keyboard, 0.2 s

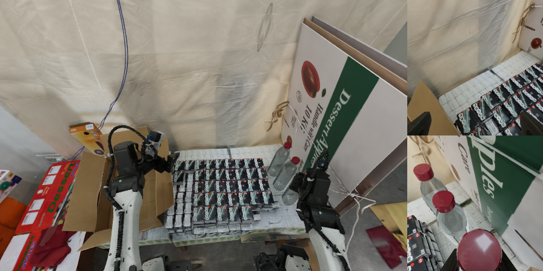R 390 629 327, 46 51 73, 85 -2 -52, 37. L -156 546 411, 49 36 79, 85 -1 -52, 93. Camera 916, -2 75 66, 100 2 0

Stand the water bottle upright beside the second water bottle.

R> f20 w1 x37
